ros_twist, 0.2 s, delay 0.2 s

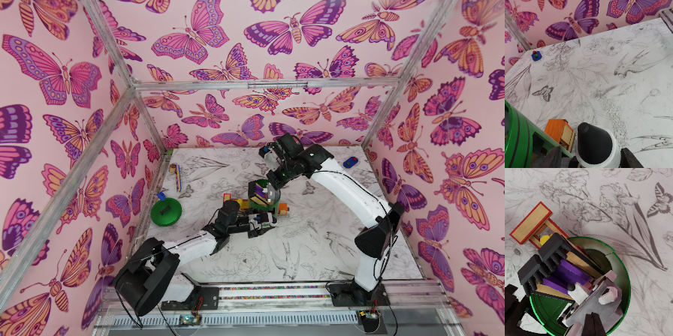R 343 1 249, 32 38 -87, 68 -73 -7, 0. L 230 6 142, 22 -93 -29, -95 -13 -30, 46. Camera -105 73 888, 62 0 -78, -2 -100 -1

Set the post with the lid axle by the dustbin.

right_twist: {linear: {x: 0.000, y: 0.000, z: 0.000}, angular: {x: 0.00, y: 0.00, z: 0.00}}
right_gripper: {position: 0.000}
left_twist: {linear: {x: 0.000, y: -0.001, z: 0.000}, angular: {x: -0.01, y: 0.01, z: 0.01}}
left_gripper: {position: 0.046}
